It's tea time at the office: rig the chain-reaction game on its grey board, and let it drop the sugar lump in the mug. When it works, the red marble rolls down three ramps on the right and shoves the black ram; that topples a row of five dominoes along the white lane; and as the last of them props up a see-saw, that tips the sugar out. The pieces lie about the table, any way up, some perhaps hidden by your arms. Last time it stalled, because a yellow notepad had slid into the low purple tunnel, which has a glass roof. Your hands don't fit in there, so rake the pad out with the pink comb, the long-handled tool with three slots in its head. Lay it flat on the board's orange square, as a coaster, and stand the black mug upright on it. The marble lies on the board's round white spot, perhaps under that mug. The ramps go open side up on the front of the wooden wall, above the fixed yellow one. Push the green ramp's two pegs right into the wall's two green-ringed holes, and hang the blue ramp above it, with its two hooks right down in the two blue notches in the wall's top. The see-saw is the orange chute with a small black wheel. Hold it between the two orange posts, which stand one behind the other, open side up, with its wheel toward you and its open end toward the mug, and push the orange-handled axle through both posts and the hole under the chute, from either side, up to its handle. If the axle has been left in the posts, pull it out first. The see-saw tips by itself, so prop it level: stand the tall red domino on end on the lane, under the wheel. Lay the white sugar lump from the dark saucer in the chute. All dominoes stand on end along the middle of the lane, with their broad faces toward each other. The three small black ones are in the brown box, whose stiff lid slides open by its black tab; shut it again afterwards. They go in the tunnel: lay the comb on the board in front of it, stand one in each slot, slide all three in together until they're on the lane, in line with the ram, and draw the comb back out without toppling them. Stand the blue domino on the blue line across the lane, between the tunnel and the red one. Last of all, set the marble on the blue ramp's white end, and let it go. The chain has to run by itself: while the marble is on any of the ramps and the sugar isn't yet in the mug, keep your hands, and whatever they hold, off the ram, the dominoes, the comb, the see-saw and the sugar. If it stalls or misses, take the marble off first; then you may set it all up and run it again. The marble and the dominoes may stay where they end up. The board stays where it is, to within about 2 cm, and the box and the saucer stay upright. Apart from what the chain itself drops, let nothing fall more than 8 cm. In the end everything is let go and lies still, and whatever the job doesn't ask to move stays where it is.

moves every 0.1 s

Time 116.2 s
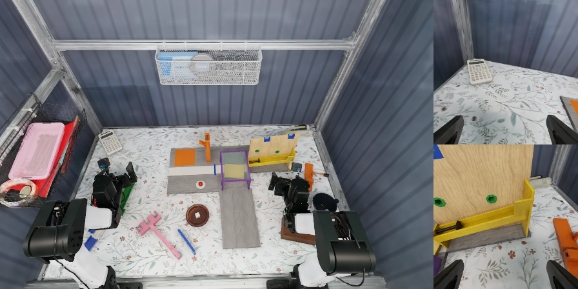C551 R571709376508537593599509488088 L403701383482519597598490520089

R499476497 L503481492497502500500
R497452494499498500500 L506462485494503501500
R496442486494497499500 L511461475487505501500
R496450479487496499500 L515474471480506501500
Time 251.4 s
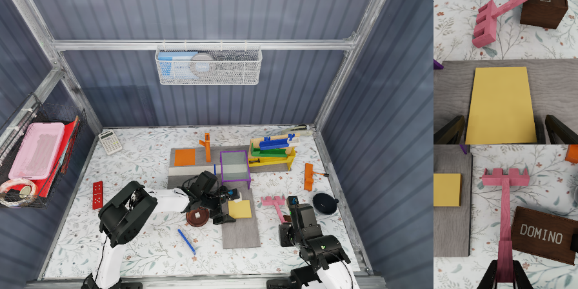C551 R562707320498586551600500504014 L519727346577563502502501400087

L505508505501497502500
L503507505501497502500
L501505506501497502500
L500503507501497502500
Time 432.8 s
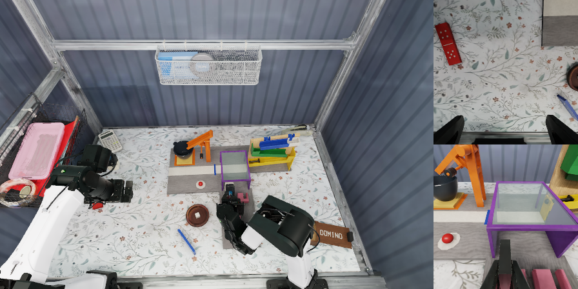C551 R513717362497527596600499504010 L420681339498595530600502501088

R499504501
R499503501
R498503501
R499505500
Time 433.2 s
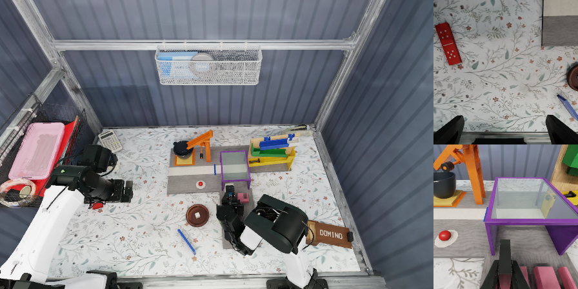C551 R513719362497527596600499503010 L420681339498595530600502501088

R499504500
R499502500
R499502500
R499502500
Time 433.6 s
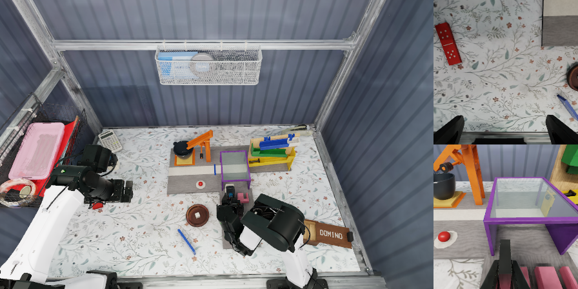C551 R513720363497525597600500503010 L420681339498595530600502501088

R499502500
R499502499
R498502499
R499502499
R499502500
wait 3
R499502499
R499502500
R499502500500499499524
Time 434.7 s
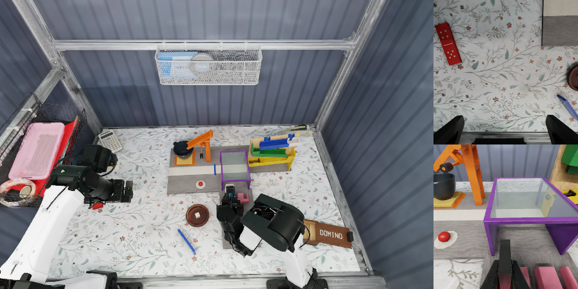C551 R513720363497525597600500503014 L420681339498595530600502501088

R499501500500499499524
R499501500500499499516
R498499500
R499499500
R498499500
R498493490
R498488481501500501500
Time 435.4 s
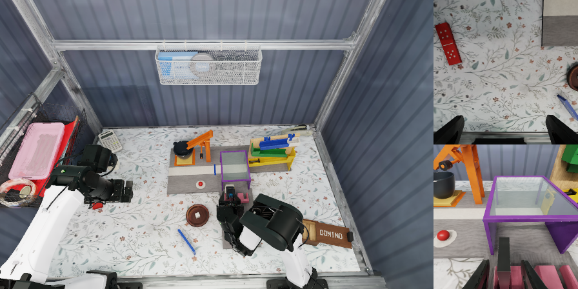C551 R513720362497526597600500503033 L420681339498595530600502501088

R497488472499499502500
R496488469498497503500
R508493476491498503500
R520499481485500501500
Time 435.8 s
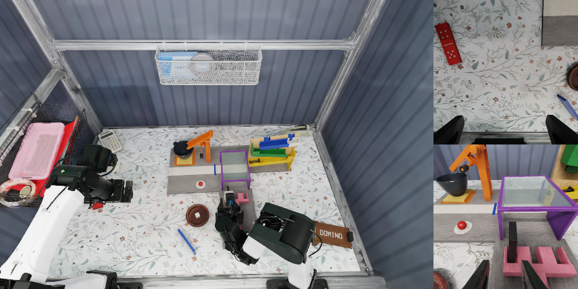C551 R512716353493528596600504506033 L420681339498595530600502501088

R524497487481501501500
R525498491479501501500
R531505488474500497500
R535510484471500495500
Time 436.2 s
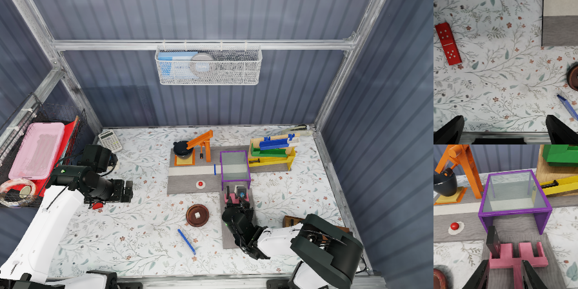C551 R521711352494542591600510502033 L420681339498595530600502501088

R538511481469499494500
R539512478468498494500
R539513476467497493494
R537511474467496494494
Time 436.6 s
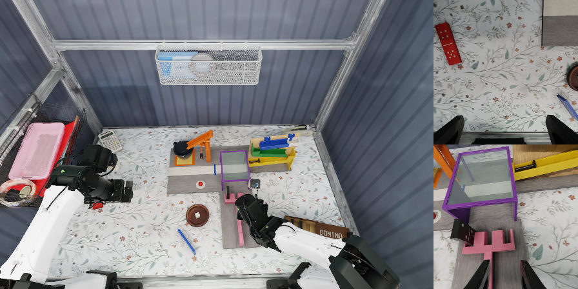C551 R533711350498563577600508496029 L420681339498595530600502501088

R535509473467495495494
R534507472468495496500
R532509471467495496500
R531511470467495497500
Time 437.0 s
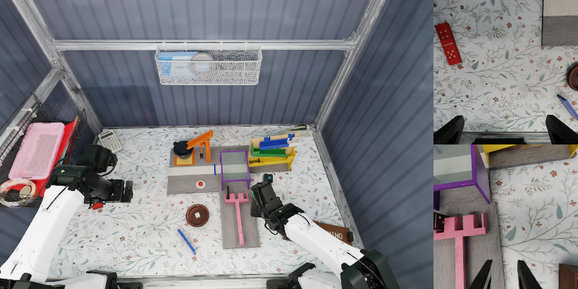C551 R545712346501582557600504491025 L420681339498595530600502501088

R532508471467496498500
R534505471467496499500
R534500472468497500494
R534497472469496501494
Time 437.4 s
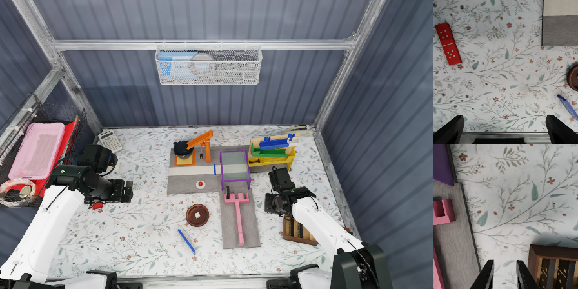C551 R558713343504595532599501486021 L420681339498595530600502501088

R533496470470496501500
R534495470470496501500
R535493469470497501500
R536491470470498501500
